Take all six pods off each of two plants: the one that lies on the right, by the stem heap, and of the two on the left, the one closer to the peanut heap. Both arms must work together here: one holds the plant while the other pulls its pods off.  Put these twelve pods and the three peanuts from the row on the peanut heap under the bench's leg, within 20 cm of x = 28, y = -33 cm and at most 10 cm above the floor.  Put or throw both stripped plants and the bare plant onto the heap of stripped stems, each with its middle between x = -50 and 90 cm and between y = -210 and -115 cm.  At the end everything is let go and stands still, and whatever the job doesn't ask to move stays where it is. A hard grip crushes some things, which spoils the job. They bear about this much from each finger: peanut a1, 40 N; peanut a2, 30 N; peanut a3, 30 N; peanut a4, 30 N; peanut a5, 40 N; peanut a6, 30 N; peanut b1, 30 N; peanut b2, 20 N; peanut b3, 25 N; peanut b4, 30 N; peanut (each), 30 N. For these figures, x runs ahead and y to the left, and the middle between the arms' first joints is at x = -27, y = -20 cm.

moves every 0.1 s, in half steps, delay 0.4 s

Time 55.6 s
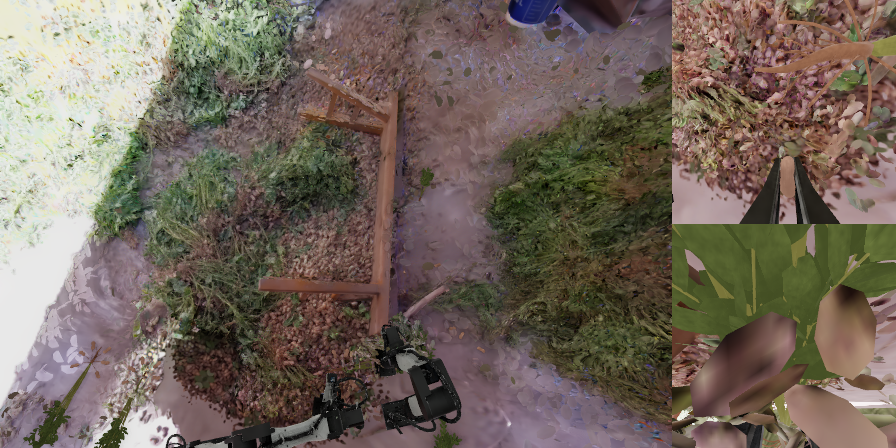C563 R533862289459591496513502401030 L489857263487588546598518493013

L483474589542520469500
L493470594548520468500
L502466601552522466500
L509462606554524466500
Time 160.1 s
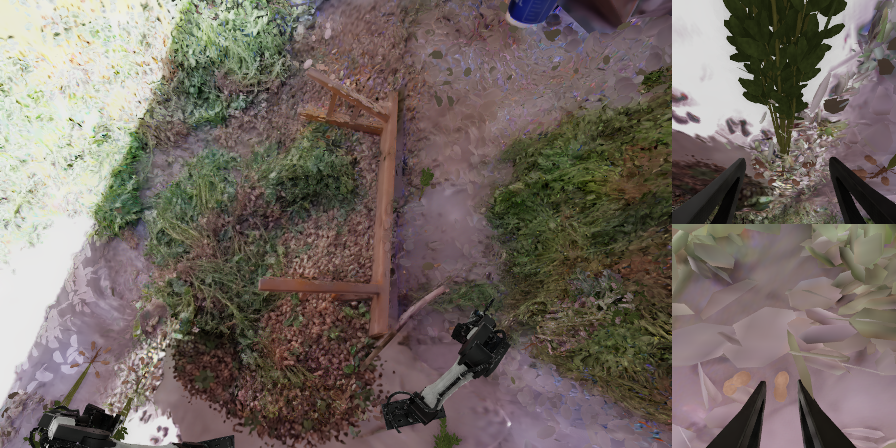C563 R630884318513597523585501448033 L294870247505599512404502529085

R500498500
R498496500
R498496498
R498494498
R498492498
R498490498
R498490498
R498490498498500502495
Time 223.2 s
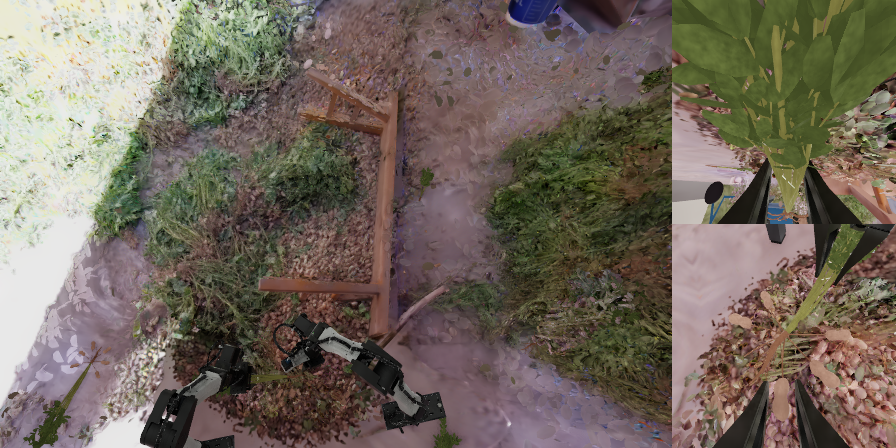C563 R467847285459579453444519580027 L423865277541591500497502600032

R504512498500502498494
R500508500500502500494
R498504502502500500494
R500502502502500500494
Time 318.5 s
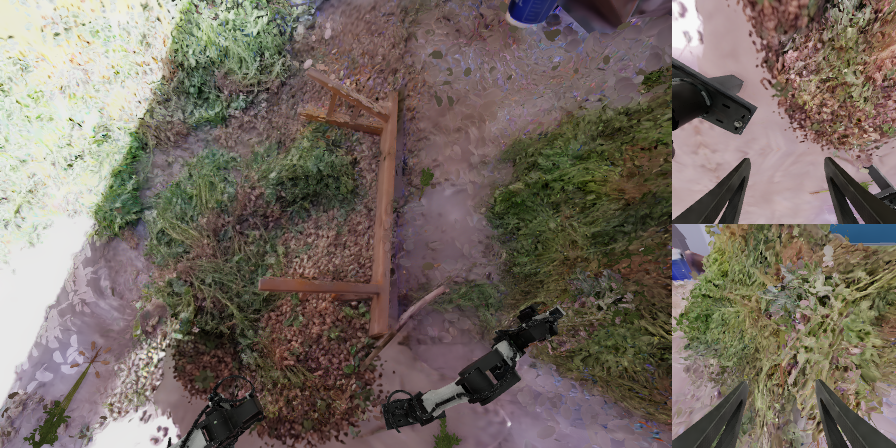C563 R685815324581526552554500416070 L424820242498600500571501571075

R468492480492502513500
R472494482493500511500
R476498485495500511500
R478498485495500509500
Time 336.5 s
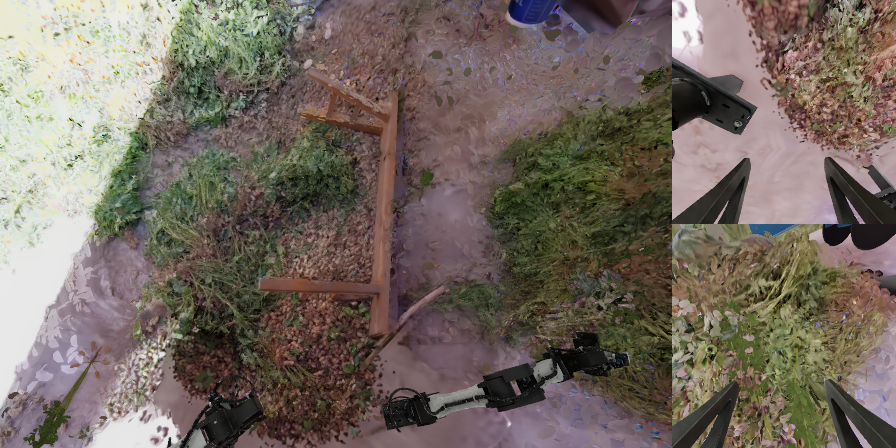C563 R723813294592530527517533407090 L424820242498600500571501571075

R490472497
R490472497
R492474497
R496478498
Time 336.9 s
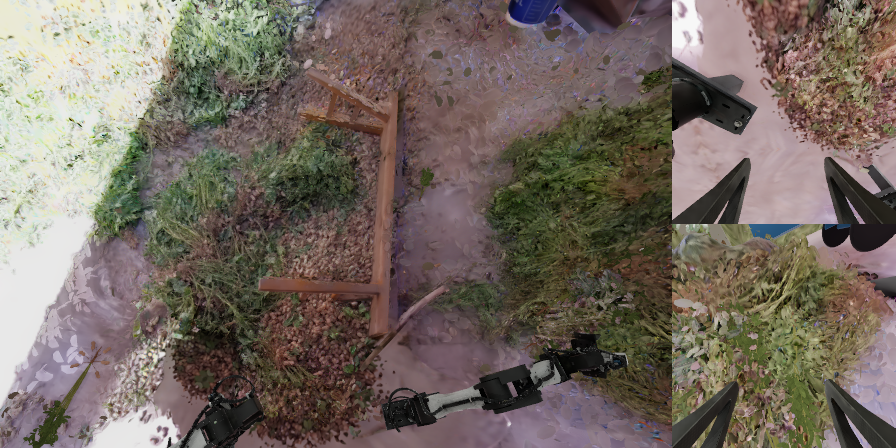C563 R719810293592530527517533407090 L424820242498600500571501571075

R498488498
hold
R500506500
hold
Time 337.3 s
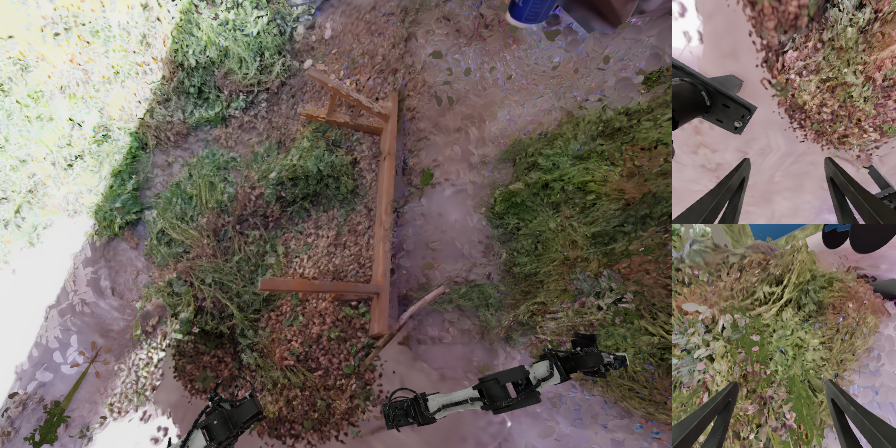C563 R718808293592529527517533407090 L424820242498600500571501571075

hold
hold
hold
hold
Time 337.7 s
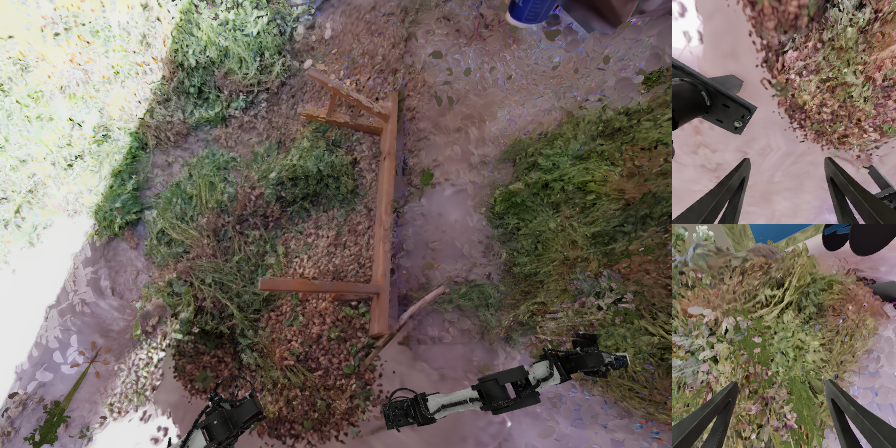C563 R718806293592528527517533407090 L424820242498600500571501571075

hold
hold
hold
hold
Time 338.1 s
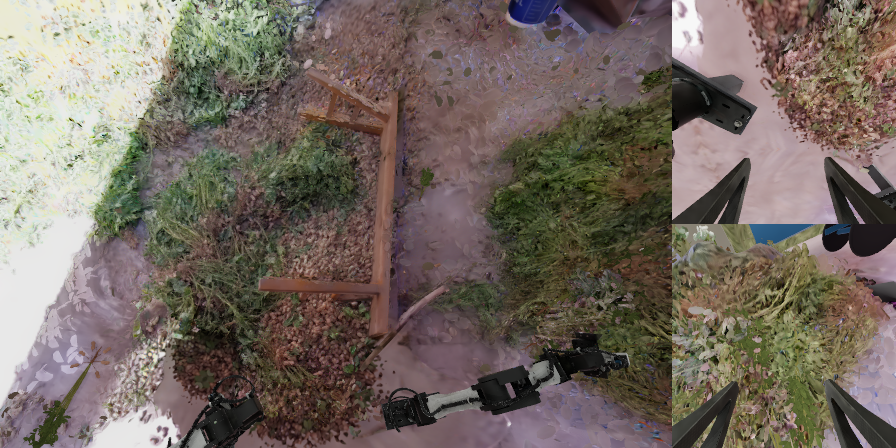C563 R718806293592528527517533407090 L424820242498600500571501571075

hold
hold
hold
hold
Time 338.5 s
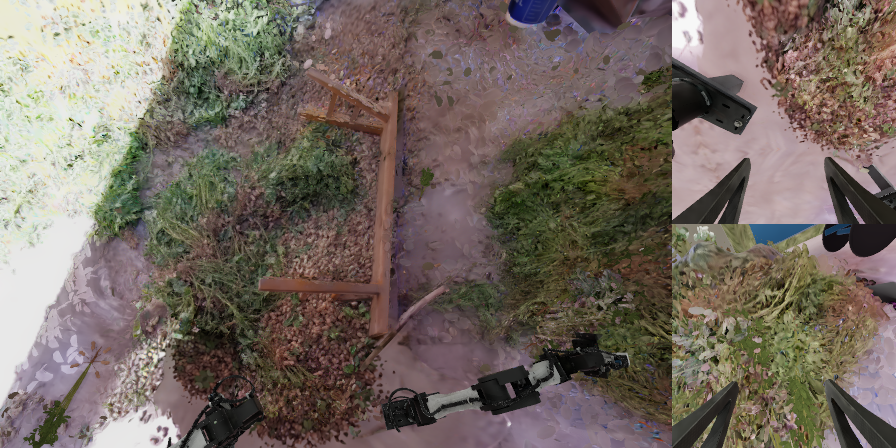C563 R718806293592527527518533407090 L424820242498600500571501571075

done
